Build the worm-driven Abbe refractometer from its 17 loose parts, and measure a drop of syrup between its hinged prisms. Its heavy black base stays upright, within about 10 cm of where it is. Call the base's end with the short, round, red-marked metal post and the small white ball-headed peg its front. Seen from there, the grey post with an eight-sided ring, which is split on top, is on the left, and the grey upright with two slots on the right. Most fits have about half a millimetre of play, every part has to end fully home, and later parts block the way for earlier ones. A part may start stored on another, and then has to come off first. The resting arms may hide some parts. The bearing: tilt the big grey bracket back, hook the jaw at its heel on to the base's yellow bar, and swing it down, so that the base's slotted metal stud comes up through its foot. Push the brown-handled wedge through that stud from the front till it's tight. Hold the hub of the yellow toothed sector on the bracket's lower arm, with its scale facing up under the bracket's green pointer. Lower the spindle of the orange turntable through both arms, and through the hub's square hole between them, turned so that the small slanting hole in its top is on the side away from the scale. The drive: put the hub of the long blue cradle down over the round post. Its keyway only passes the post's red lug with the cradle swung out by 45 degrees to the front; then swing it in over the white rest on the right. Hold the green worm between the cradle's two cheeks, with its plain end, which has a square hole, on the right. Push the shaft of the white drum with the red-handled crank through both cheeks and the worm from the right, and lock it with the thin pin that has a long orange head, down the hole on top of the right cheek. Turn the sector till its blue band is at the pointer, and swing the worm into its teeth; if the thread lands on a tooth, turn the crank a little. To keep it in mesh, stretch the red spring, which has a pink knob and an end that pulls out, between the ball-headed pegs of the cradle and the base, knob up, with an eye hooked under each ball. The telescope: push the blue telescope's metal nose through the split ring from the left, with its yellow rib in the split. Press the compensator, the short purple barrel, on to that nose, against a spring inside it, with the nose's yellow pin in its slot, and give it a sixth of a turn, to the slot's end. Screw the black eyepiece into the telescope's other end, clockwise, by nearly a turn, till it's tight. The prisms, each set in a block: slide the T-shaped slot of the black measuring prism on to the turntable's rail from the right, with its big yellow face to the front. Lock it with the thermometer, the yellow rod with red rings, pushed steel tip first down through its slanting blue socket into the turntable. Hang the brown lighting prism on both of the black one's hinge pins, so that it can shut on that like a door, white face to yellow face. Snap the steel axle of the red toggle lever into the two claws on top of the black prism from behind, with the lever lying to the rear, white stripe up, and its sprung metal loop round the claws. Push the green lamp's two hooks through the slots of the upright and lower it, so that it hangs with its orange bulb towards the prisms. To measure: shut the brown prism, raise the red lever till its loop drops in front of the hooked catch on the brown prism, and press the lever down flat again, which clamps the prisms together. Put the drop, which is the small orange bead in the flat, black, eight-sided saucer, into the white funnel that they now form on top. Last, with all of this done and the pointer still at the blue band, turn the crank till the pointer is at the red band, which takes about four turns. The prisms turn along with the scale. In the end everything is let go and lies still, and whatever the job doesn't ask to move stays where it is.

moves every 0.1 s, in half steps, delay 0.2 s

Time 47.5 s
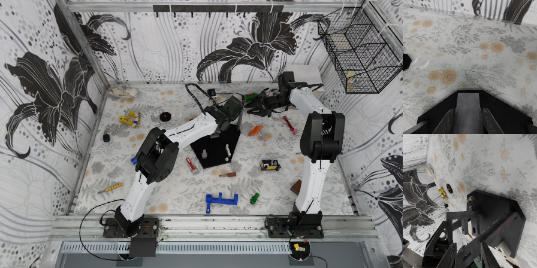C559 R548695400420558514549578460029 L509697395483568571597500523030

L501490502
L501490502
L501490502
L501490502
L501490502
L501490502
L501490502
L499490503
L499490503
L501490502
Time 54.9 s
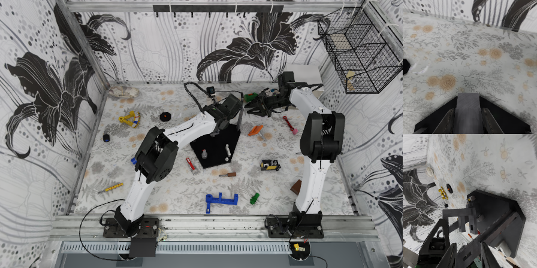C559 R548695400420558514549578460029 L508696397484566573597498523030

L501510502
L501510502
L501510502
L501510502
L501510502
L501510502
L501510502
L501510502
L501510502
L500512500
L502512499
L502512499
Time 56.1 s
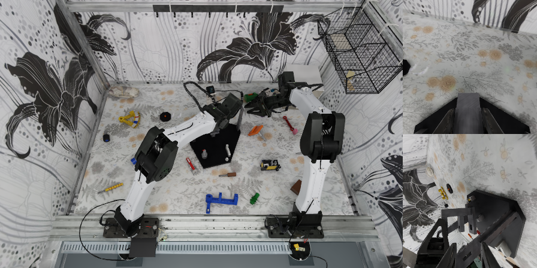C559 R548695400420558514549578460029 L508695398484566574597498524030

L502512499
L502512499
L502512499
L502512499
L502508499
L502504499
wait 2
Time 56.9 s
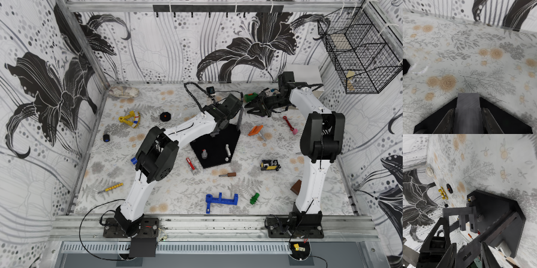C559 R548695400420558514549578460029 L508696398483566573597499524030

hold
L500502500
L501504502
L502506504
L500506504
L498508505
L498506505
L498506505
L499506503
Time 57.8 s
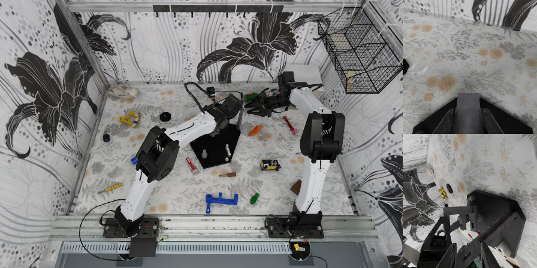C559 R548695400420558514549578460029 L508697398483566573597499524030

L501504502
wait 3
L499504503
L497504504
L497504504
L497502504
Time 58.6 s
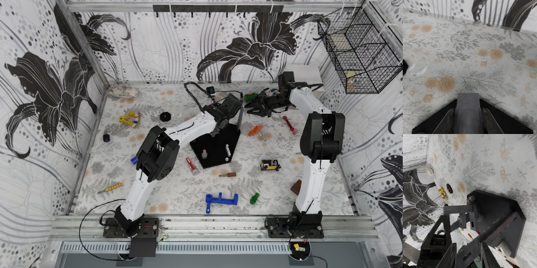C559 R548695400420558514549578460029 L508698399483566573597499523030

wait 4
L498502501
L499504503
L499506503
L497506504
L497506504
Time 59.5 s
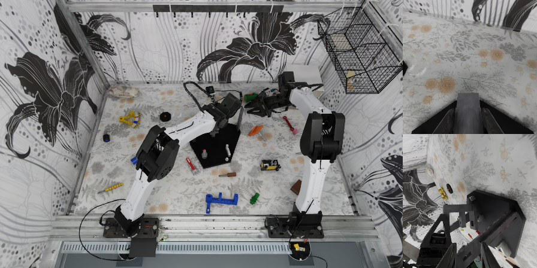C559 R548695400420558514549578460029 L508698400484566573597498523030

L497504504
L499504503
hold
hold
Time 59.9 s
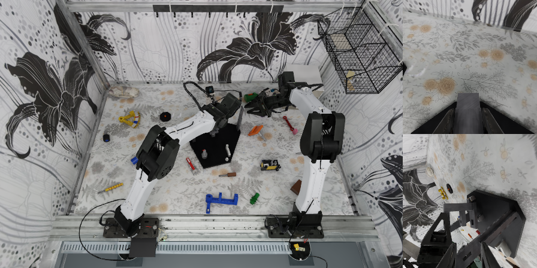C559 R548695400420558514549578460029 L508698400484566573597498523030

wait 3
L499502503
L498502505
L498502505
hold
hold
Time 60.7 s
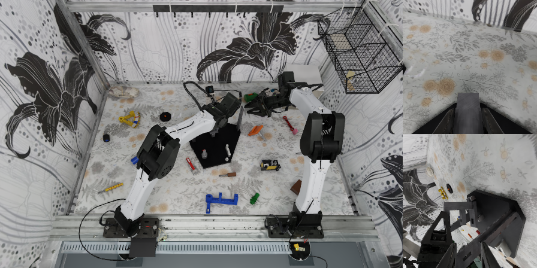C559 R548695400420558514549578460029 L508699401484566573597498523030

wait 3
L504502491511500503490
L509502479520500507490
L510504472530500509490
L510504467536500508490
L508506468538500507490
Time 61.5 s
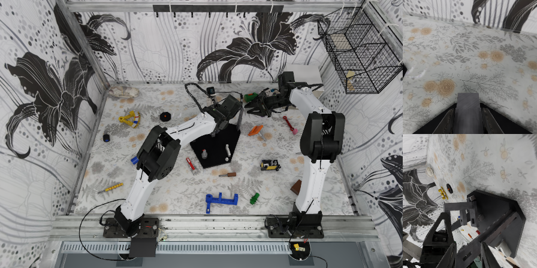C559 R548695400420558514549578460029 L508699399482560578597500523030

L508506468538500507490
L507508471533500507490
L506508474530500504490
L505508477525502504490
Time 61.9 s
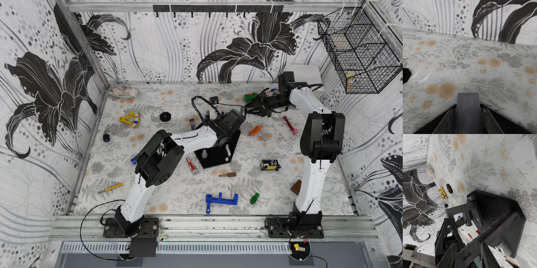C559 R548695400420558514549578460029 L510699395479543588597501523030

L504508477524502503490
L505508479524502503490
L505510479523502504490
L504508482520500503490
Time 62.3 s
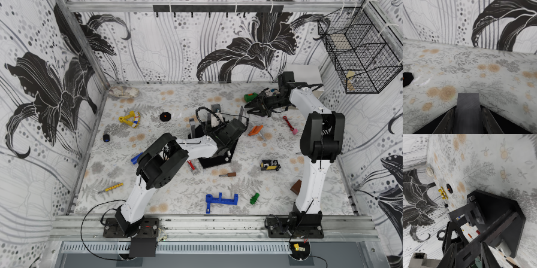C559 R548695400420558514549578460029 L510700392478531592597500523030

L504506486513500502490
L503504489507502501490
L502504492
L502504492
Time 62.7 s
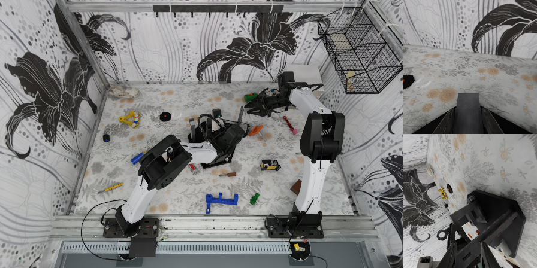C559 R548695400420558514549578460029 L510700391478525594597500523030

L503504494
L503504494
L503504494
L503504494
L503504494
L503504494
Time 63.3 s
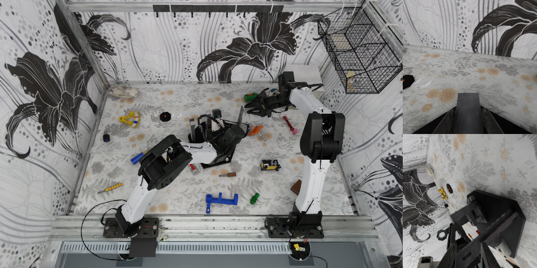C559 R548695400420558514549578460029 L510700391478524594597499523030

L503504494
L503504494
L503504494
L503504494
L503504494
L501502497
L498500501500500500490
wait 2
L498500501500500500514
L498500501500500500514
L498500501500500500512
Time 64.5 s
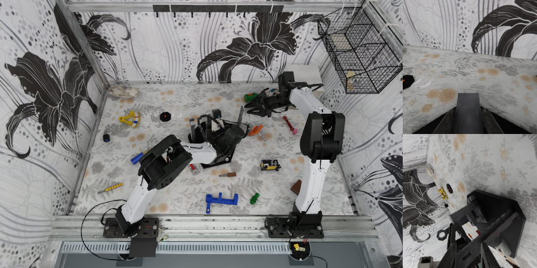C559 R548695400420558514549578460029 L510700391478524594597499523030

L496508497
L497512495496500505500
L496512493496500505500
L497512495496500505500
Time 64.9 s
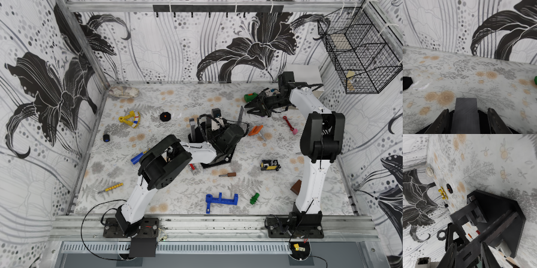C559 R548695400420558514549578460029 L510699392478523595597497523042

L497512495496500505500
L502508478496502505500
L508506464496502505500
L506506465496502505500
L505502459496500505500
L503498455
L499496457
L498492462
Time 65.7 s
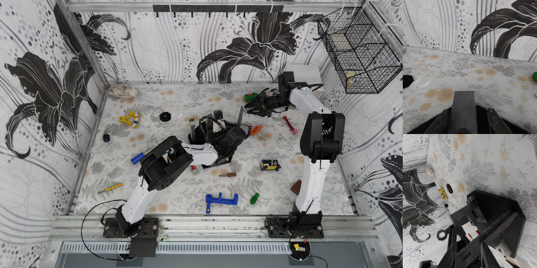C559 R548695400420558514549578460029 L512700388478523595597499523042

L495490466
L495492466
L496492463
L496492463
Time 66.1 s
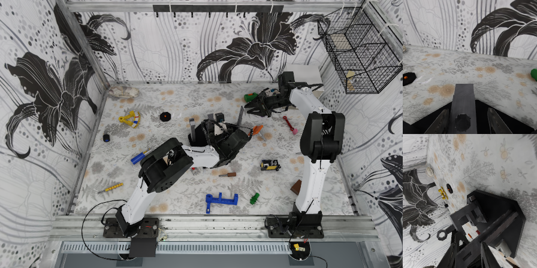C559 R548695400420558514549578460029 L513699385478523595597499523042

L494492464
L494494472
L492496477
L492496481
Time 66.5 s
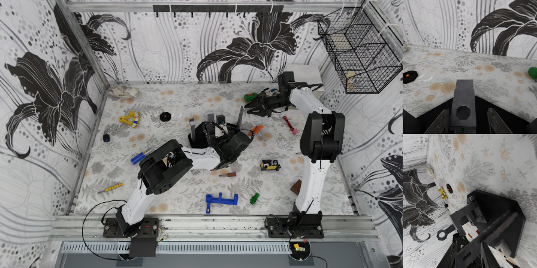C559 R548695400420558514549578460029 L514698383478523595597499523042

L492496481
L492496481
L492496481
L493496483
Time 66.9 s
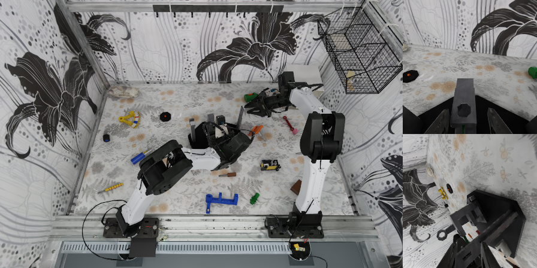C559 R548695400420558514549578460029 L513699382478523595597499523042

L493496483
L493496483
L493496483
L493496483
L494494485
L497496490
L497500495
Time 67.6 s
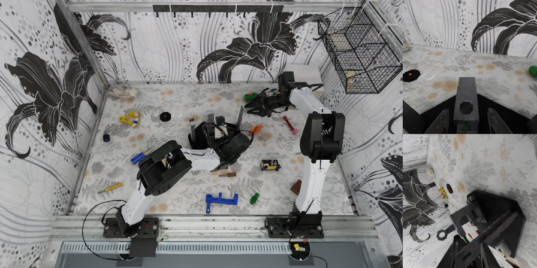C559 R548695400420558514549578460029 L513698381478524595597499523042

L496504497
L496504497
L499502498
hold
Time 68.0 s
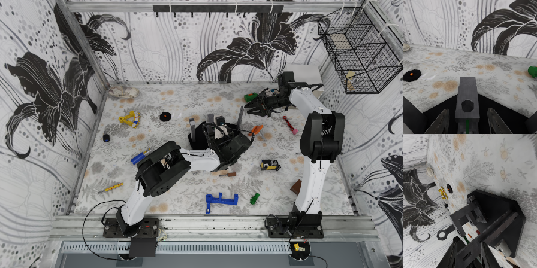C559 R548695400420558514549578460029 L513698380478524595597499523042

hold
R522482490505498497500 L503492469
R545466482510494497500 L509482441498502501500
R541464457526478493500 L494460421496504505500
R531460440543464488500 L471442422492504507500
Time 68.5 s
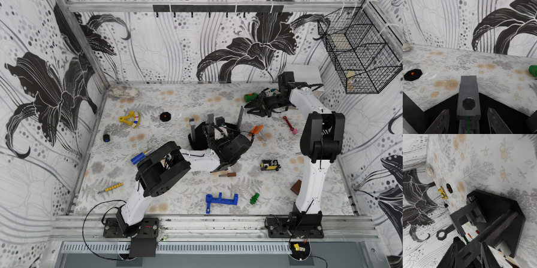C559 R549696399420558513550578461029 L514697377478524595597500523042

R504466423559450486500 L436444453487500509500
R487478414564442483500 L415452482480498513500
R481494415566440483500 L414476501476498515500
R481508419567440482500 L421496509473500517500
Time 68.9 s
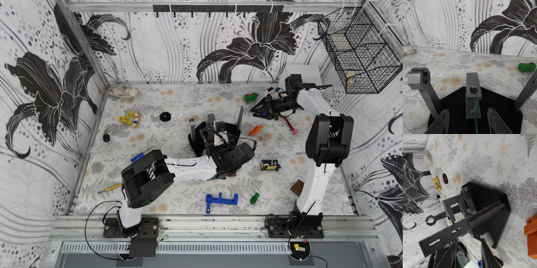C559 R553692390420559511558581488029 L509684367481526595598500520042

R485514422568440483500 L453514505476504515500
R488514427571440484500 L479524500482506512500
R489516429574438485500 L497526499485506510500
R489518429575438487500 L500524500489506508500
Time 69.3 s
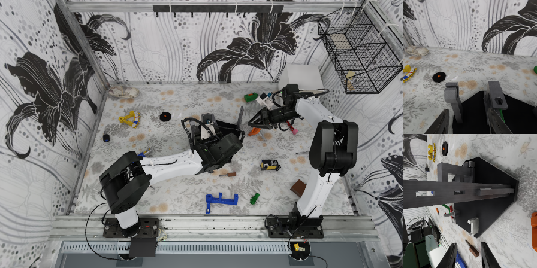C559 R549696376421562504560575527029 L499680368478532592597504522042

R489522426573436488500 L500520500490504507500
R489526426573436488500 L501518502492504507500
R490530423571436489500 L499516503494504506500
R492532422571436489500 L501516502494504506500
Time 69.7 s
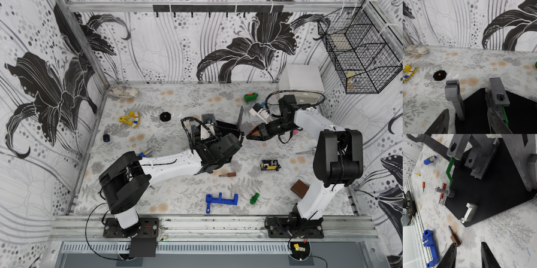C559 R547700363423564500549558565029 L499681368478534592598506521042

R494536421570436491500 L501516502493504504500
R494540421570436491500 L502514504495502503500
R491544425565438494500 L502514504495502503500
R489546429562440493500 L502512504495502503500
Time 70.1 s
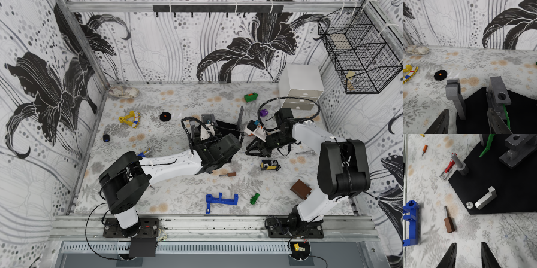C559 R545707349426567496525533591029 L499682367478534591598507521042

R486546446552450495500 L502512504495502503500
R484544458545460496500 L502512504495502503500
R482538476533474498500 L502512504495502503500
R480532488524486498500 L502512504495502503500
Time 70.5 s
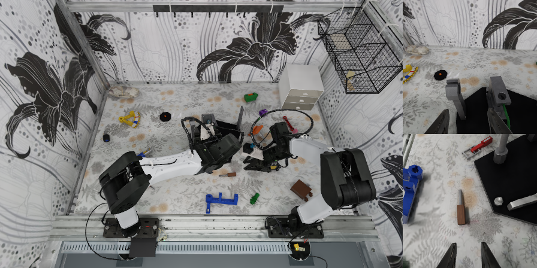C559 R542714337428569492499510599029 L499682367478534591598508521042

R483522498515494499500 L502512504
R485518501511498499500 L502510504
R492514502 L502508504
R498512496 L502508504
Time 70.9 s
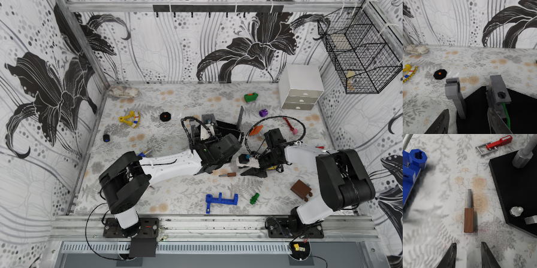C559 R539718336428569494491499600029 L499682367479535591598508520042

R502512495495504496500 L502508504
R504512491494504497500 L502506504
R506512490493504495500 L502506504
R505512488493502495500 L502506504
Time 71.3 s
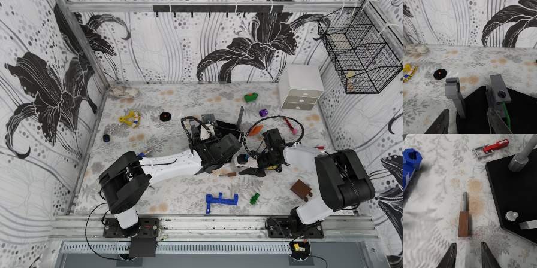C559 R538718337428569496491497600029 L499683367479535591598508520042

R505512488493502495500 L502506504
R505512488494502497500 L502506504
R505512488494502497500 L502506504
R505512488494502497500 L502506504
R505512488493502495500 L504504503
R507512487493502495500
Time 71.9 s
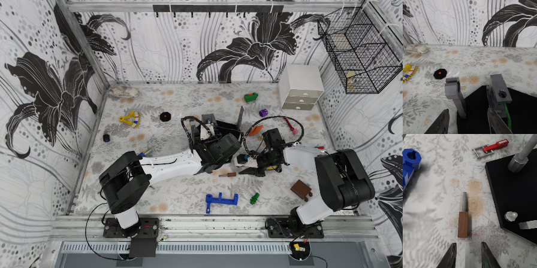C559 R538718337428569496491496600029 L499683368478536591598509520042

R506510490494502497500
R505510488494502497500
R505510488494502497500
R505510488494502497500
R504508491494502497500
R504508491494502497500
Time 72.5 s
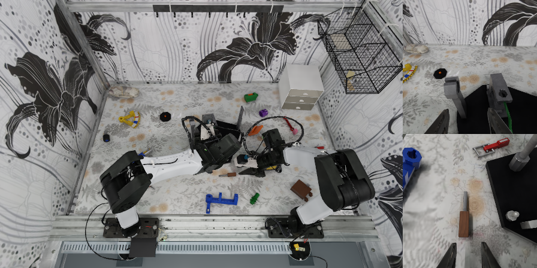C559 R538719337428569496491497600030 L499684368478536591598509520042

R504508491494502497500
R504508491494502497500
R504506491495502498500
R504506491
R502506492
R503506494
R503504494
